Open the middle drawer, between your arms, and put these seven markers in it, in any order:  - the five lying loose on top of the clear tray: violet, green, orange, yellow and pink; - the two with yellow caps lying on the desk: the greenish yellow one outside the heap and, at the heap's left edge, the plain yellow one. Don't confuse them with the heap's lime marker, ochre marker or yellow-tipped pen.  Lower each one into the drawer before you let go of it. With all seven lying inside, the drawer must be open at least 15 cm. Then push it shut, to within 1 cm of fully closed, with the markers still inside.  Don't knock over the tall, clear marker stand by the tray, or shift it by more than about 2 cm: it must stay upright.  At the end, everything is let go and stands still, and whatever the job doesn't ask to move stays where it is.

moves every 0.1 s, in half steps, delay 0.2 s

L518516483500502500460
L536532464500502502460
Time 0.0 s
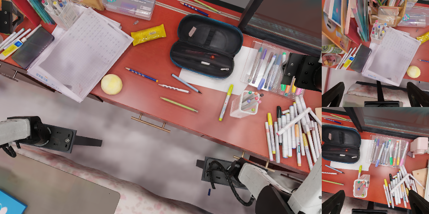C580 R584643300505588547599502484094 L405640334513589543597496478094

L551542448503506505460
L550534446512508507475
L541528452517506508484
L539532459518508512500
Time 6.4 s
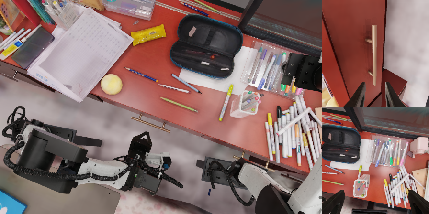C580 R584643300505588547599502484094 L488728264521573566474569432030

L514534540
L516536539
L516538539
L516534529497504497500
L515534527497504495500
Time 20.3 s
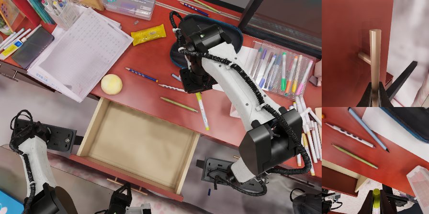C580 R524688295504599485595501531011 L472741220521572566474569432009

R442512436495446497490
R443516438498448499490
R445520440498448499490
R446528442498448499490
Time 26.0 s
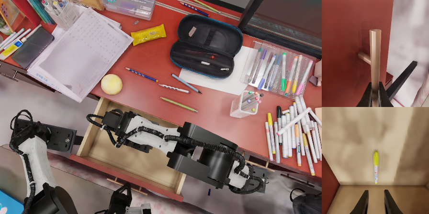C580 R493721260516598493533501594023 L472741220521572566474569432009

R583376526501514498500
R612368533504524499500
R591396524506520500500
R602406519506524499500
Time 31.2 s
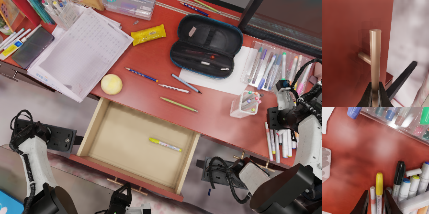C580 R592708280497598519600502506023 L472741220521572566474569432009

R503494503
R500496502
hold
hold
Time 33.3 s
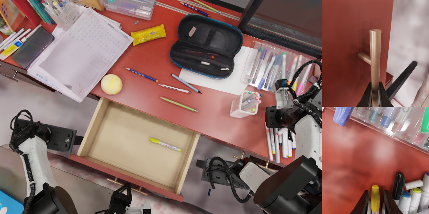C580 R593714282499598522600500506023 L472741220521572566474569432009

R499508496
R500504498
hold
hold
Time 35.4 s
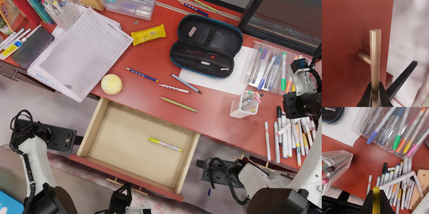C580 R588674287498597525597496523011 L472741220521572566474569432009

R397450475493476504490
R402458480499480502490
R404464479500482500490
R407472476500486500490
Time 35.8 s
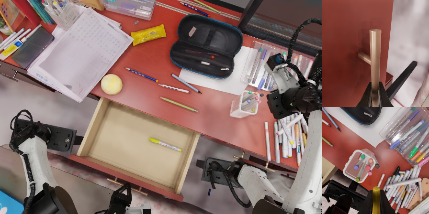C580 R572669286491597521591499542011 L472741220521572566474569432009

R411478475500486498490
R415484476498488499490
R421494473497488497490
R422502470497490497490
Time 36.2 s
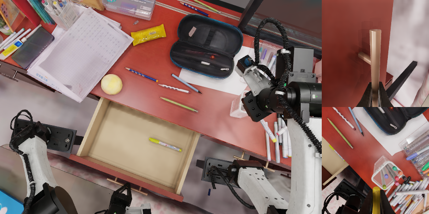C580 R555667284486597520583500556011 L472741220521572566474569432009

R424510468497490497490
R428518469499490496490
R429520473501490496490
R429520481505488497490
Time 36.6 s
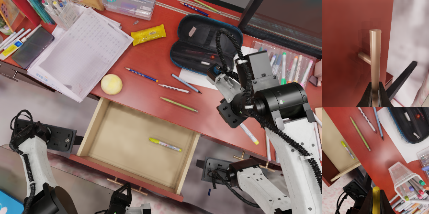C580 R539670278484598512574504567011 L472741220521572566474569432009

R428522485508488498490
R429528487508488500490
R427534488508488500490
R425538488508488500490
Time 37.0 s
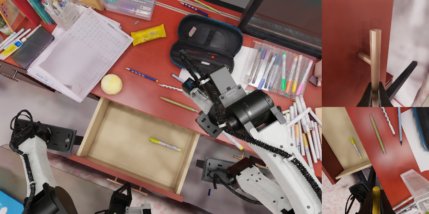C580 R529674273483598510566504575011 L472741220521572566474569432009

R423538489508486500490
R423538489509486502490
R425538488509486502490
R424542486509484502490
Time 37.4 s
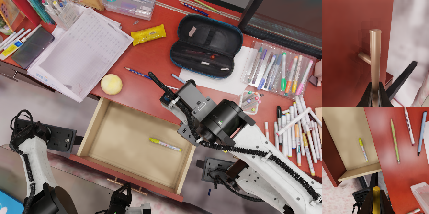C580 R517681268483598507556504583011 L472741220521572566474569432009

R424542485509484502490
R423544483509484504490
R423546483509486504490
R423546483510486506490
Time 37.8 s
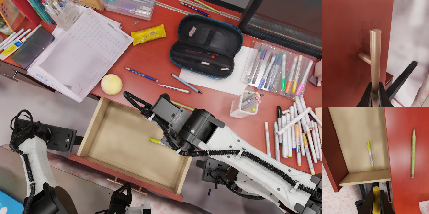C580 R506691262483598504544504590011 L472741220521572566474569432009

R426552484510490506490
R430558485510492506490
R434562486510494506490
R442568492510496506490
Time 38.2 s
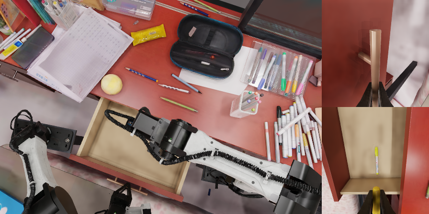C580 R497699258483598503536504593011 L472741220521572566474569432009

R451574496510500506490
R457578501510502506490
R464580503510502508490
R469582506510502508490
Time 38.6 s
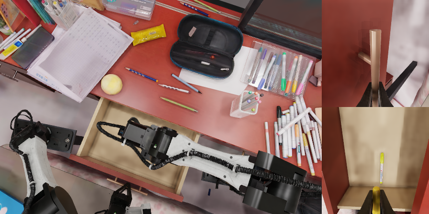C580 R492714255484599502533503594011 L472741220521572566474569432009

R473582509511504510490
R472582511509504510490
R472582511509504510490
R470580512509502510490
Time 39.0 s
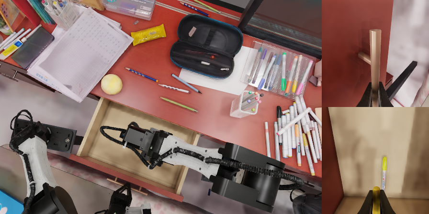C580 R492727254484599502533503594011 L472741220521572566474569432009

R472552511509502510490
R471544509509502510490
R471540509509502510490
R479546507508502506490
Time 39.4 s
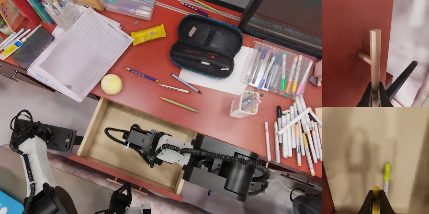C580 R491738254483598503533503594011 L472741220521572566474569432009

R487544505507502502490
R487534505507502504490
R483526506507502504490
R487524505507502504490
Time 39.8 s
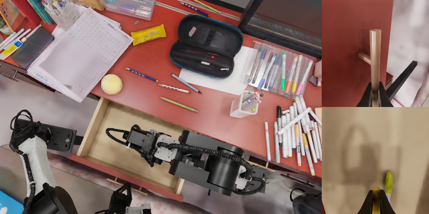C580 R491745255482598503533503594011 L472741220521572566474569432009

R489518505507502502490
R491518504507502502490
R493518504506502500490
R494522501506502500490
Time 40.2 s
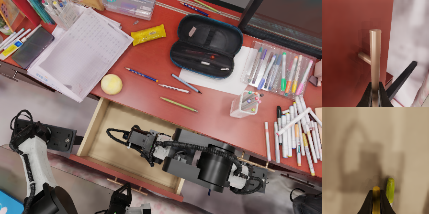C580 R490748255480598504533503594011 L472741220521572566474569432009

R496518501506502499490
R495512503506502500490
R494506501506502500490
R494504501506502500490
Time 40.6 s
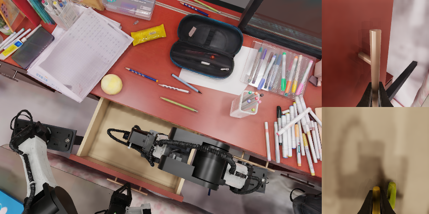C580 R490750255480598504533503594011 L472741220521572566474569432009

R496506501506502499490
R498506500506502499490
R498504500
R497502503
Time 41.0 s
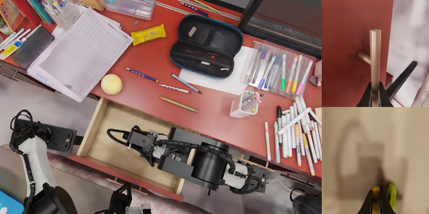C580 R489751255480598505533502595011 L472741220521572566474569432009

R497500503
hold
hold
hold
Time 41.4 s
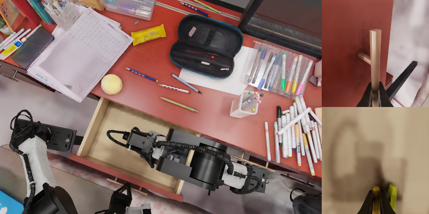C580 R489751255480598507534500594011 L472741220521572566474569432009

hold
R498498500500500500518
R498498500500500500518
R498478500500500500515
R498458500
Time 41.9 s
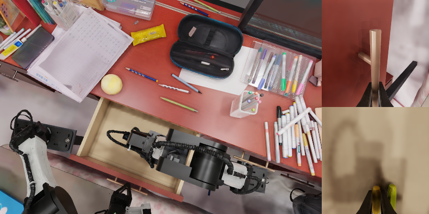C580 R489751255480598507534500594027 L472741220521572566474569432009

R498410500
R496362501
R501334504
R514330505
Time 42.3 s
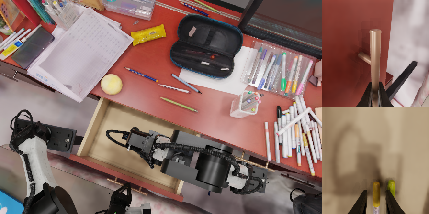C580 R488742256479597508534500594027 L472741220521572566474569432009

R544344509495502489500
R570356517494502483500
R597368533494510483500
R610374544492518486500
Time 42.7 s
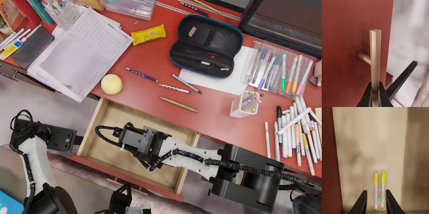C580 R486716258474596510535500594027 L472741220521572566474569432009

R618392548491530488500
R618406548491538490500
R607428540491540490500
R598440535492540492500
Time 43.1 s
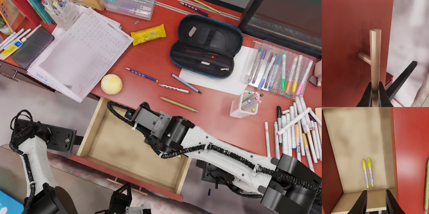C580 R499699270478597514550499586027 L472741220521572566474569432009

R589446533493540496500
R588448535495544497500
R586446536496544501500
R584446536498544500500
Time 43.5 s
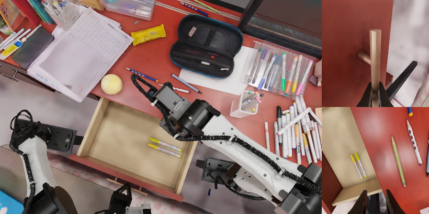C580 R514692279485598515570500571027 L472741220521572566474569432009

R584448536498544500500
R584450536498544500500
R585454534498544500500
R585456534498544500500
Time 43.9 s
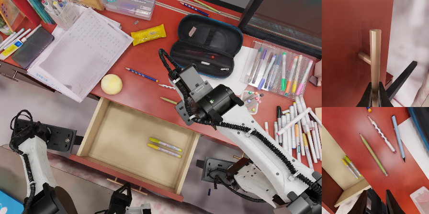C580 R524688287488598518583500555027 L472741220521572566474569432009

R587460531498544500500
R587464531498544500500
R587472531498544499500
R585478532496544499500
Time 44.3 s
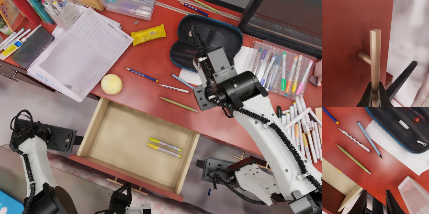C580 R537683295492597522594500534027 L472741220521572566474569432009

R585484532496544499500
R587486531496546499500
R588488529496546499500
R588490529498546499500
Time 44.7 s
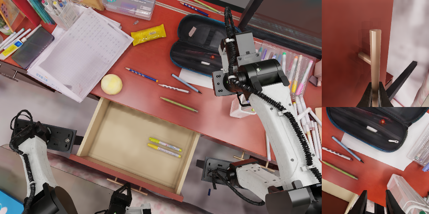C580 R550682303497597523599501511027 L472741220521572566474569432009

R588496527498546500500
R588498527498546500500
R587502531500544500500
R588506535502544500500
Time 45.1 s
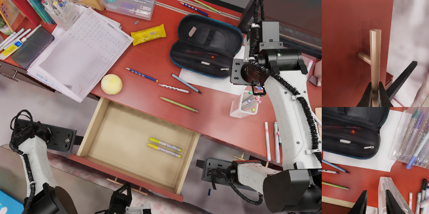C580 R563683308502598520599501487027 L472741220521572566474569432009

R579506533504538499500
R579510535506534499500
R582512537508530498500
R587516540508528498500
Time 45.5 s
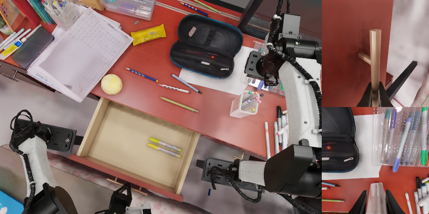C580 R575687313506598516594500467027 L472741220521572566474569432009

R577526536508520498500
R561530530508512498500
R545530523508506498500
R536528518507504496500
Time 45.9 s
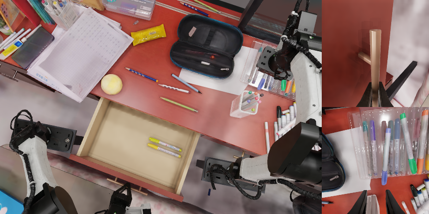C580 R587693318508598516589500455027 L472741220521572566474569432009

R530530511
R528528503
R525520500
R520518497
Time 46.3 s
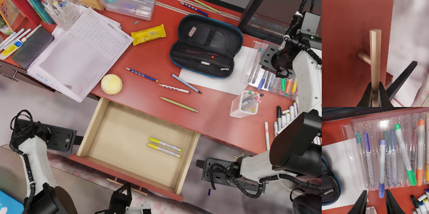C580 R590697320509598519589501454027 L472741220521572566474569432009

R515518494
R513524493
R512524491
R513524493
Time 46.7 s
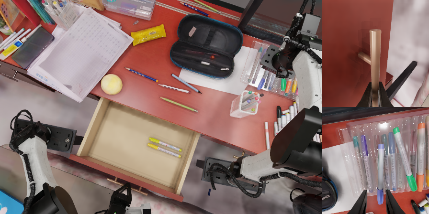C580 R590700321509598519589501454027 L472741220521572566474569432009

R513518493
R513512493
R513508493
R512506491
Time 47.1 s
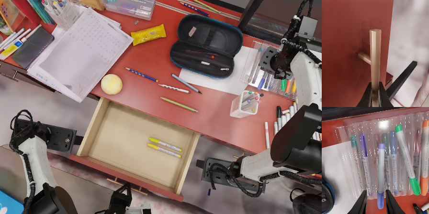C580 R590701321509598519589501454027 L472741220521572566474569432009

R512506491
R510506491
R505502495
hold
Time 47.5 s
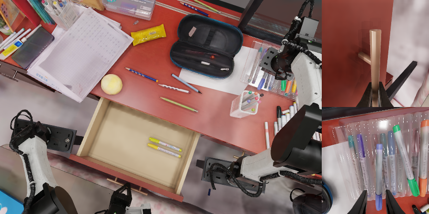C580 R592702320510598519589500454027 L472741220521572566474569432009

hold
hold
hold
R502514501
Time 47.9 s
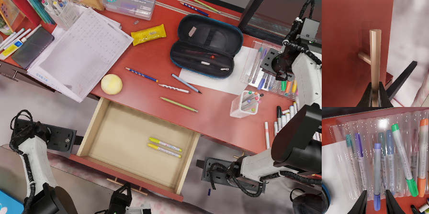C580 R592702320510598519589500454027 L472741220521572566474569432009

R505524503
R505530505500502500500
R506530507
R504524507
R504520507
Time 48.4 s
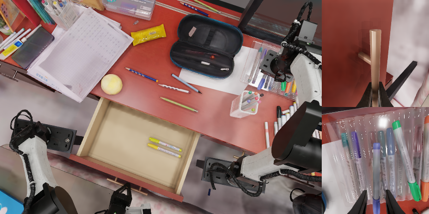C580 R592707320509598518589500454027 L472741220521572566474569432009

R503514505
R503514505
R503516503
R502518501
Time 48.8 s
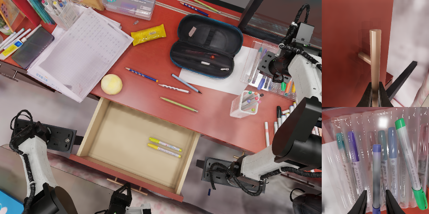C580 R593709320510598518589500454027 L472741220521572566474569432009

R500512502
R501506504
R501502504
R501502504
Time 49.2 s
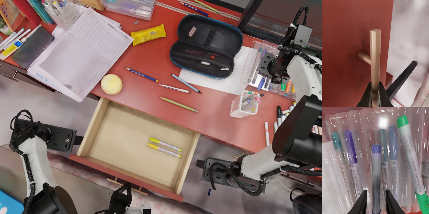C580 R593711320510598518589500454027 L472741220521572566474569432009

R501502504
R501502504
R500504502
hold
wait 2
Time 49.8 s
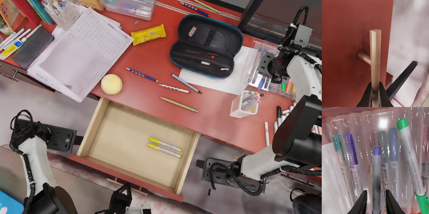C580 R593711320510598519589500454027 L472741220521572566474569432009

hold
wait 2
R500502498499500502473
R500502498499500502473
R499502496496500501489
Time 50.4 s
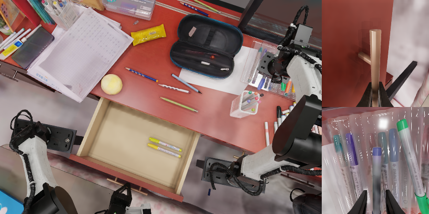C580 R593711321510597520589500454011 L472741220521572566474569432009

R499502496496500501490
R499502496496500501490
R499502496498500500490
R500472498
R500442498
R497394495498496500490
R495350495500494500490
R482322486504482499490
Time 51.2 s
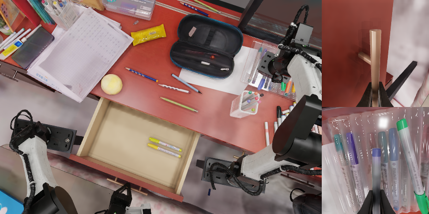C580 R593708321509598517589500454011 L472741220521572566474569432009

R478356477504482499490
R463354462502474501490
R440366445499462502490
R420356438500448502490
